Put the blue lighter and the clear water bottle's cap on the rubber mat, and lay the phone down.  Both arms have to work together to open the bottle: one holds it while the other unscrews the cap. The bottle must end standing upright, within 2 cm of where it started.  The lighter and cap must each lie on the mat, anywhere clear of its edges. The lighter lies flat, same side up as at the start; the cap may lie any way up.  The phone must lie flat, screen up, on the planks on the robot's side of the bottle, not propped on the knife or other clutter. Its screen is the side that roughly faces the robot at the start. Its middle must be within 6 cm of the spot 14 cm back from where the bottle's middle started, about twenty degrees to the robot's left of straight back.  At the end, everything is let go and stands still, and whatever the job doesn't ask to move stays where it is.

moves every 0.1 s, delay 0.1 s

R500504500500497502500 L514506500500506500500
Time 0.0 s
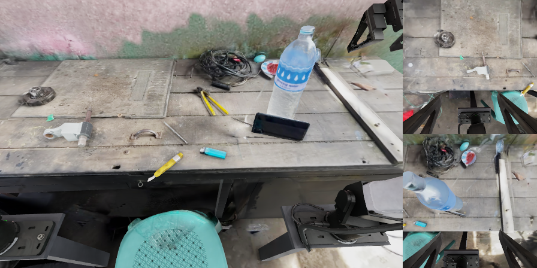C550 R591543354499587549600499504092 L374545343500589546600498504092

R500507500500493503500 L528513500500511500500
R498509500501490505500 L537515499501515501500
R495508501503487506493 L539511497503516501493
R494507501504485506493 L539510497503515501493
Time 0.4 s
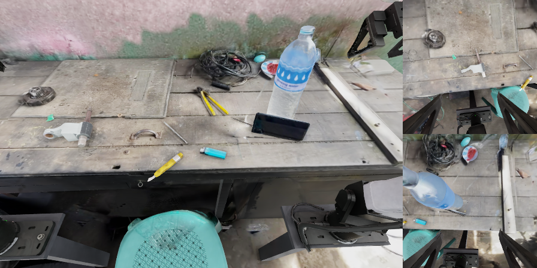C550 R592547353495588547600502507090 L383551343506590543600497491090

R493505501505484506500 L539511497503515500500
R492503501505484506500 L539513498502515500495
R491503501505484507500 L538513498502515500495
R492504501505484507500 L538513498502514501500
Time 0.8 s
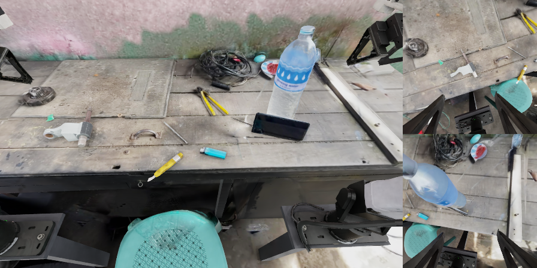C550 R592551353486588546598507517085 L395556342514589542596498473083

R492506502505484507493 L537513497502514501500
R493507502505484507493 L537513497502514500500
R493507503504484507500 L536512498502514500500
R493507503504485507500 L537513498502514500492
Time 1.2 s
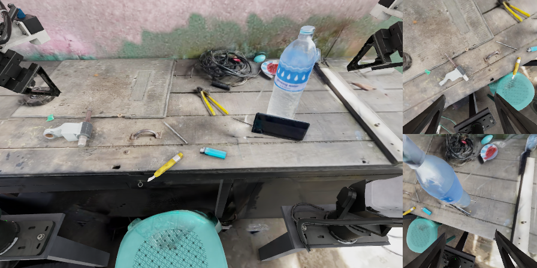C550 R592554352475585545595513528079 L409562341521590539589498455081

R492507502504485507500 L538514498501515500492
R493508501504485508500 L538517499500515501500
R493508500504485508493 L539519500500515501500
R493508501504485508493 L539519499500516501500
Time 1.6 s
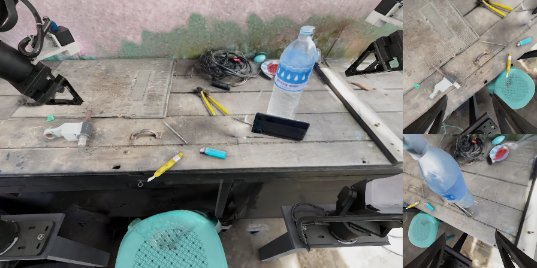C550 R592557353465583543590518539079 L422567340528589536580499440074

R493507501504485508500 L539519498500517501500
R493508501504485508500 L539519499500517501492
R494508501505485508500 L540519499500517501492
R494508501505486508500 L540519498500518501500
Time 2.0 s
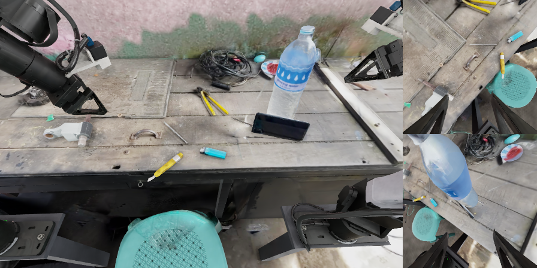C550 R591562352453580538582524552072 L437574339534589531567500426068

R495509501505486508493 L541518497500518500495
R495511501505486508493 L542518496500519500495
R495513501505486508500 L543517496499519499500
R495514501505486508495 L544515497500519499500
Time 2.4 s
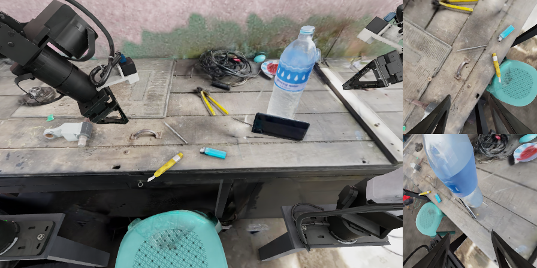C550 R591566352444576532574528561066 L449581338536590524553501415061

R495515501505487508495 L546511499501519497500
R496516502506487508500 L549505501502520496500
R496518501505487508493 L549504502502520496492
R496519501505488508493 L550505502502520496492
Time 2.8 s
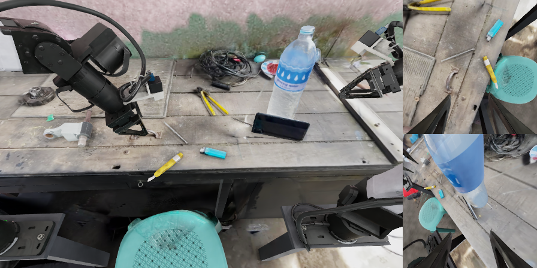C550 R591573352436572525563532570060 L462589337538591515536500407059

R496520501505488508500 L550506501502520496500
R497523501505488508493 L550506501502520496500
R497525501505488508493 L550506501502520495500
R498527501505488508500 L550506500502520495500
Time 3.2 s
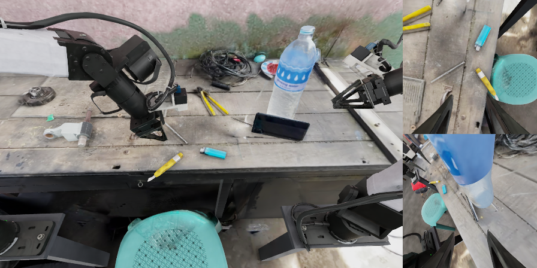C550 R590580351429568518554535577051 L473594336539592508520500402054

R498527501506488508487 L550507500501521495488
R499528502506489508487 L551507499501521496488
R499527503507490507494 L547507498500520496494
R499519503506493506500 L535503497500515496500
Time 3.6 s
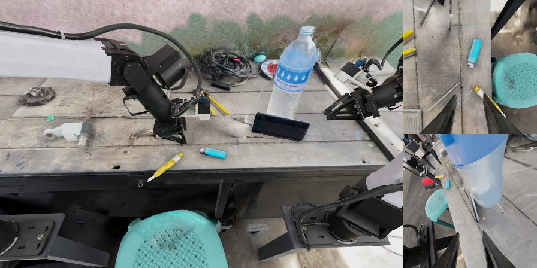C550 R590592350422562508540539583036 L489600336541591500499501400042

R499515503506494505500 L530501497500513496500
R499513503505495504500 L528499498500512496500
R500514503504495504500 L529500498500511496500
R499512503504496504500 L525502496500510497500
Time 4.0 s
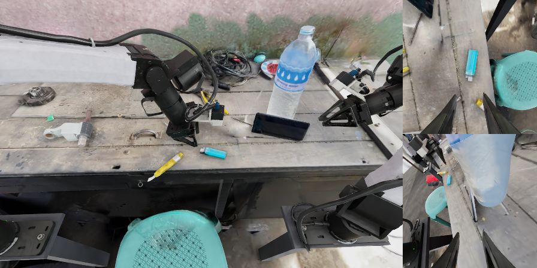C550 R590597350420559504533538586036 L496603336541591496489501401042

R500511503504496504500 L521501496500509497500
R500508503504497503500 L519499497500508496500
R500508504503497502500 L518498498499507496500
R500507504503498502500 L517498498499507497500
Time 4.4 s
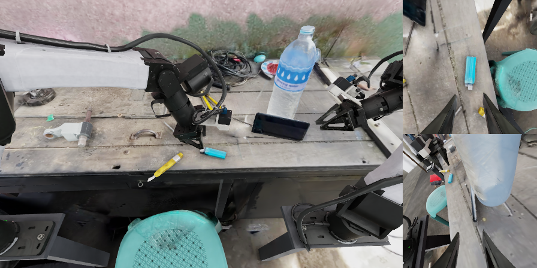C550 R590601350417556501528538588036 L501605335540591493481501402042

R501507504503498502500 L518499497499507497500
R501507504503498502500 L517499496499506497500
R501505504503498501500 L514498496499505497500
R501503505503499501500 L511496497499504497500
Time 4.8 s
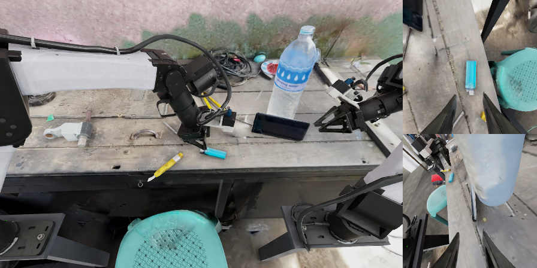C550 R589603349416555500525539589036 L503606335540591491477501403042

R501501505503499500500 L510495498499503497500
R501501505503499500500 L510495498499503496500
R502501505 L509496497499502497500
R502501505 L507498497499502497500
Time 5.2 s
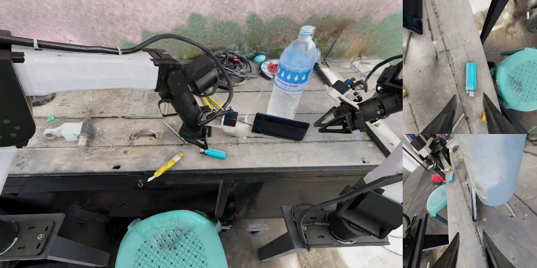C550 R589603349416555499525538589036 L504606335541591491476501403042

R502501505 L506498498
R502499505 L503499499
R501499504 L502499501
R500499503
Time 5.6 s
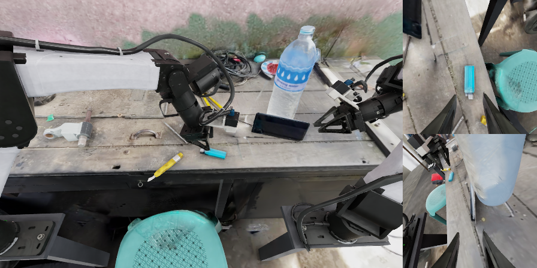C550 R590603350416555500524537590036 L506605334542590489474500403042

hold
hold
hold
hold
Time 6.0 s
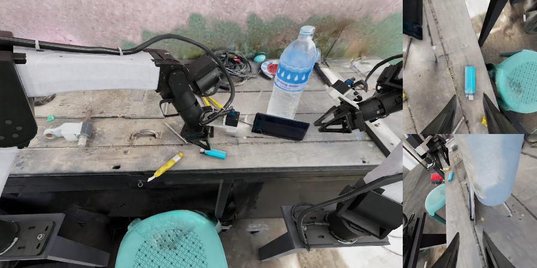C550 R590603350417555500524536590036 L506605334542590489474500403042

R492503502501502503500 L502508500
R484507503502503506500 L504516500
R478509500501503508500 L504523498
R474509495498502509500 L500527495498500503500
R476507495497501507500 L498527494498500504500
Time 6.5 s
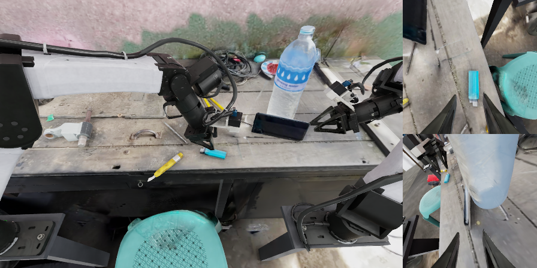C550 R589605353416553505526532591036 L509606336545589491474503404042

R482504495497501505500 L495521494498499504500
R484503494496501505500 L494520494498499504500
R485504493495501505500 L494519494498499504500
R484505493495501504500 L494521495498499504500
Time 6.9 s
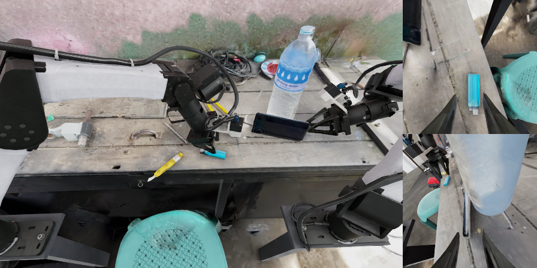C550 R584607353413549507525531592036 L510610335546588491473504404042

R484506493495501504500 L493522495497499505500
R484505492495501504500 L493522495497499505500
R485504492495501504500 L494520495498499504500
R487503492495501503500 L494515495498499504500
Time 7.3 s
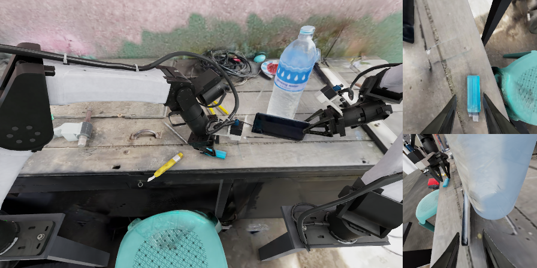C550 R581608354412548508525530592036 L511614335545589490473503404042

R490502492495501503500 L493512495498498504500
R492501492495501502500 L492512495498498504500
R492501492495500502500 L492512495498498504500
R492501492495500502500 L492512496498498504500
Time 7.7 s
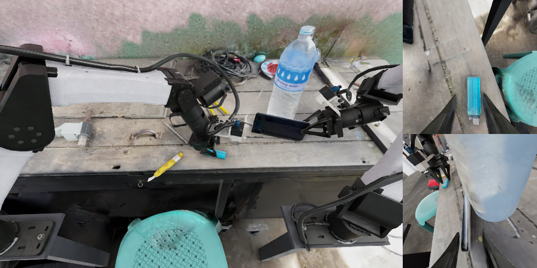C550 R580609354412547508525531592036 L511614335545589490472503404042

R493501492495500502500 L492511496498498504500
R494500494496500501500 L493509497499499503500
R497500497 L495506498
R498499498 L497503500
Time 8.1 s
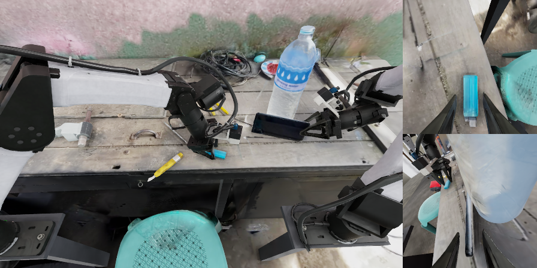C550 R579609352411546507525534591036 L510617334543589489473501404042

hold
hold
hold
hold
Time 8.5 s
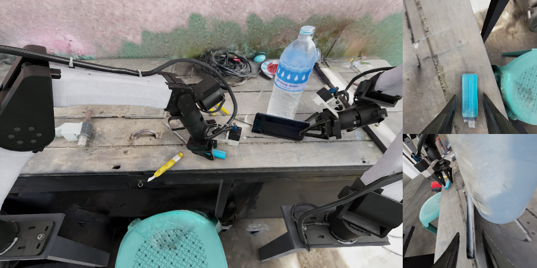C550 R578609352411545506525536590036 L509618334542590489473501404042

hold
R500499500500500500494 L500499500500500500494
R500499500500500500494 L500498500500500500494
R500499500500500500488 L500498500500500500488
R500499500500500500488 L501498500500500500488
R500499500500500500488 L501498500500500500488
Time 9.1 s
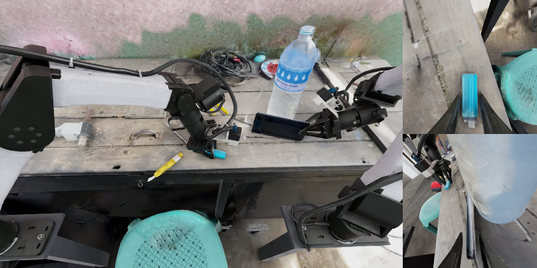C550 R578609352411545506525536590023 L509618334542590489473501404028

R500499500500500500489 L501498500500500500488
R500499500500500500491 L501498500500500500488
R500499500501500500493 L501498500500500500488
R500499500501500500495 L501498500500500500494
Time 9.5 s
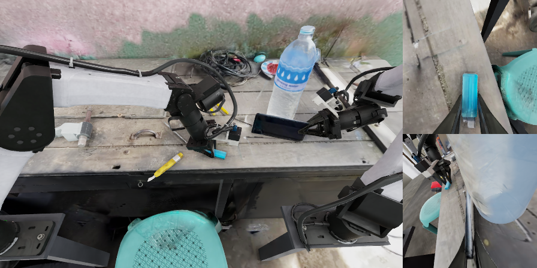C550 R578609352411545506525536590009 L509618334542590489473501404023

R500499500501500500495 L501498501500500500494
R500500500501500500495 L501498501500500499494
R500500500500500500504 L502499501500500499504
L502499501
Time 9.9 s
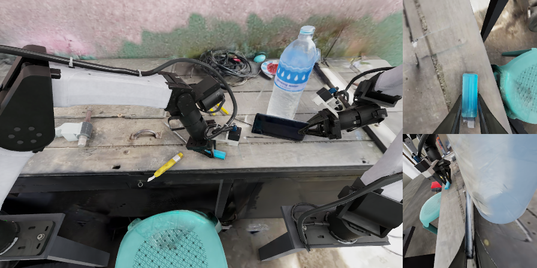C550 R578609352411545506525536590009 L509618333541590489473500404023

R500490499 L501492500
R500481497 L500486500
R499472494 L497479498
R499467493 L497472498
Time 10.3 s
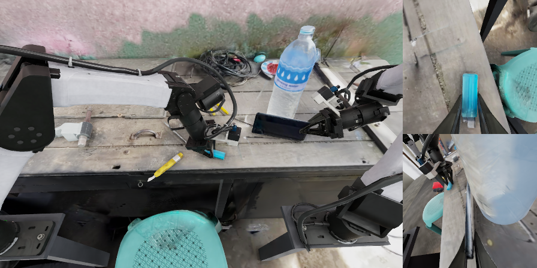C550 R578606350411545505524538590009 L508617333540591488473499404023

R500478496 L497469498502500497500
R501490499 L498467499502500496500
R502498501 L499466500503500495500
R502499501 L498468499502500496500
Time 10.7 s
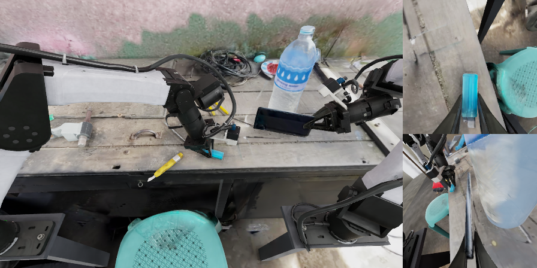C550 R577600349411546505524536590009 L507615332539591488474498404023

R502498501 L497471498502500497500
R502498501 L496473498502500497500
R501498501 L498475499502500496500
L498477499502500497500
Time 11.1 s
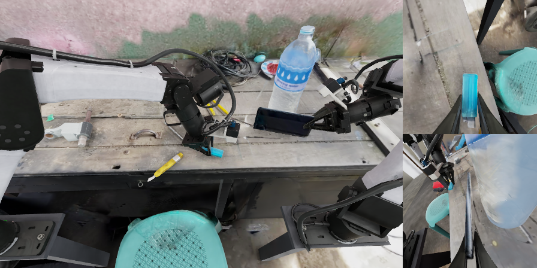C550 R577599349411546505524536590009 L506612332540591488474499404023

L498480499502500497500
L498482499
R501499502 L498482499502500497500
L498482499501500497500
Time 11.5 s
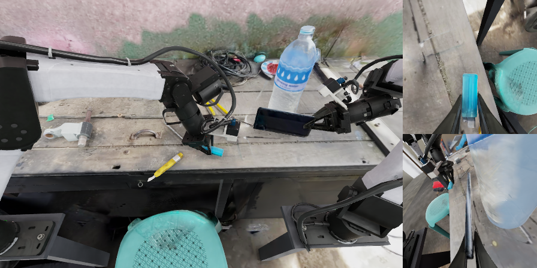C550 R577599348411546505524536590009 L506611332540591488474499404023

L498485499
L498493499
L498501499
L498504499
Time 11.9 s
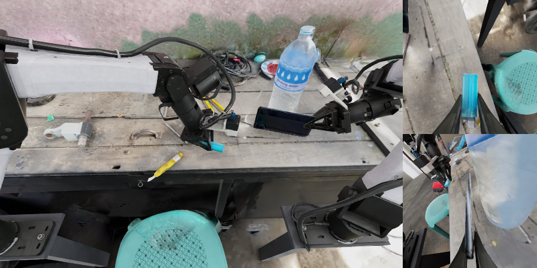C550 R577599349411546506524536590009 L506605332543590490474502404023

L499503500
L500503499
L500502499
L500502499
L500502499
L500502499
L500502500
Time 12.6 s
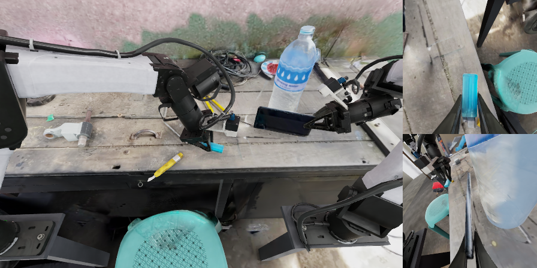C550 R577599349411545506524536590009 L506606331543590489473501404023

L500502500
R498499497496504501500 L488502509500499501500
R495499493492507503500 L476502518
R493498490489509504500 L469500525
R491498488487511505500 L466493532502498498500
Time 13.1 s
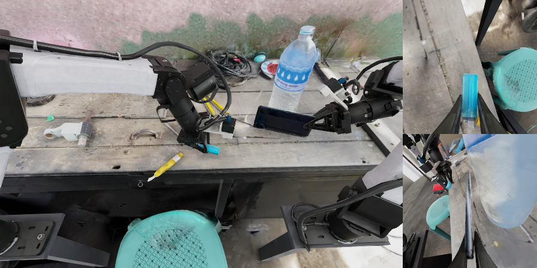C550 R577599348411544507525538589009 L503608332541590487474498404023

R491497488486512505500 L466487532503499497500
R492497488486512505500 L469486528503500497500
R492497489485512505500 L469487528503501497500
R491497489485512505500 L467490527503501498500
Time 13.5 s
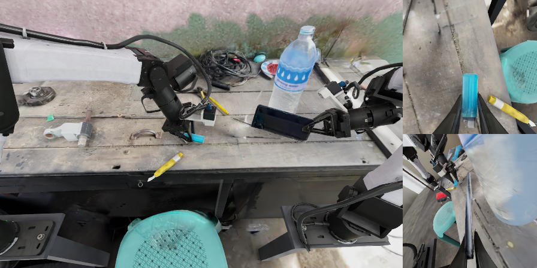C550 R574598344409540511532552579009 L491609343541591489478498402023

R491497488485512505500 L467491526
R491497488485512505500 L466491526502500498500
R492497488485512506500 L466491526
R492498489485512506500 L467491525
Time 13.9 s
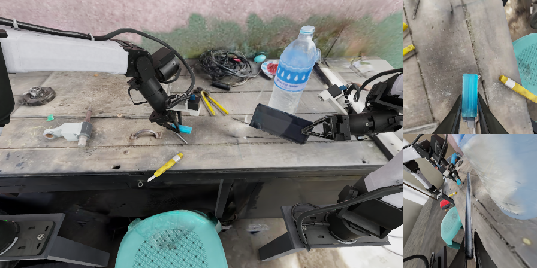C550 R572597341408537516538564567009 L480609352541591490480498402023

R491498489485512506500 L467491526503501498500
R491498489485512506500 L467490527503501498500
R491498489485511506500 L468490527503501499500
R491498490484511506500 L469490529504500498500
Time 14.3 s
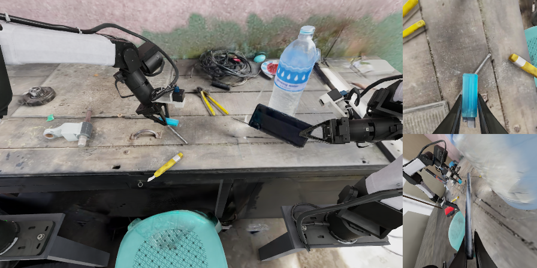C550 R569597338409534522540574553009 L468609360541591489482497402023

R490498490484512506500 L470490533505500497500
R490498491484511506500 L471491532504500498500
R489498492483511506500 L469493532503499498500
R489499492482511506500 L468499531502499499500
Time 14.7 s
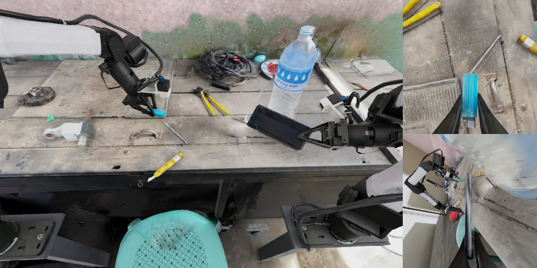C550 R567596335410533527542582539009 L458606369542590493485499401023

R488499492482511507500 L468505527501498499500
R487499492481511507500 L466509527501497500500
R485499493480510508500 L464507526500497500500
R485498493480509508500 L465506526500496500500
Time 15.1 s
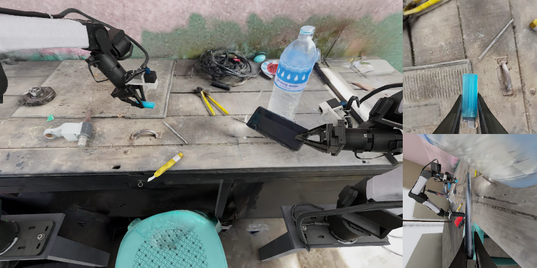C550 R565596334412534533542588523009 L447605377543590496489500401023

R484499493479509509500 L464507526501495499500
R483499494479509509500 L463507525501495499500
R483499494479509509500 L464507523500495499500
R483498494477509510500 L463508524500494500500
